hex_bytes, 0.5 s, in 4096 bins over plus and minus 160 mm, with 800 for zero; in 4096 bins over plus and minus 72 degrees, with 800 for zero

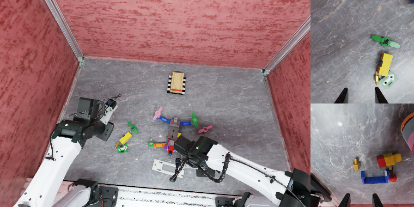R 224 753 105, 36 93 0, 6 -3 100, 28. L -194 677 250, 15 91 39, 88 6 -46, 34. Camera 827, 1 88 47, 100 -1 0

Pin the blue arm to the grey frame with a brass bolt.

7FC7F980E8027F9804B707F87FF8057FB7FE7F9A60
